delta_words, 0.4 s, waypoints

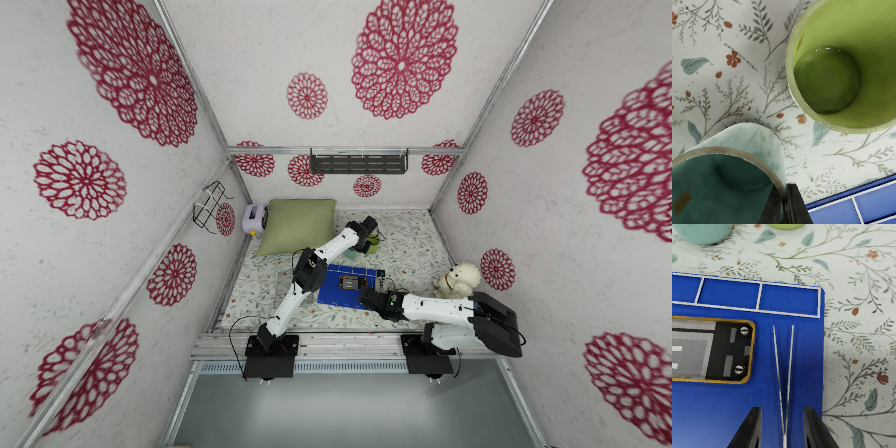R 187 819 325, 4 74 67, 100 -2 -3, 28. L 126 804 541, 13 94 32, 86 5 -51, 6. Camera 887, 1 75 66, 100 -1 0

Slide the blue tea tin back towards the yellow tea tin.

R right 1 tipaway 0 open 1 L right 7 down 4 near 3 tipnear 1 ccw 2 tipleft 1 close 6
